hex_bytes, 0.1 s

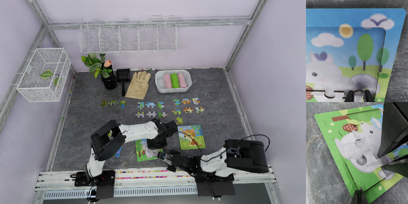R 50 951 244, -69 60 41, 33 -24 91, 0. L 16 947 299, -3 100 -2, 99 3 15, 12. Camera 970, 0 85 53, 100 0 0

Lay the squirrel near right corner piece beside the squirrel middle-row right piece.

7E77F480180F7C07F0FFF8017FB806800800800FFF
